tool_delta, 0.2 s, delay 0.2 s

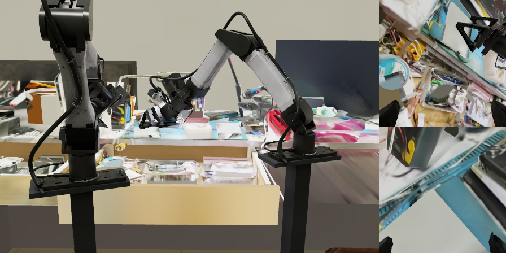R -148 330 1389, -69 60 39, 58 15 80, 91. L -230 240 1163, 30 63 71, 72 -64 26, 91. Camera 354, 0 23 97, 100 0 0

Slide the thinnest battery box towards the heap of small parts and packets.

R492462502507498495501 L500500500500500500501
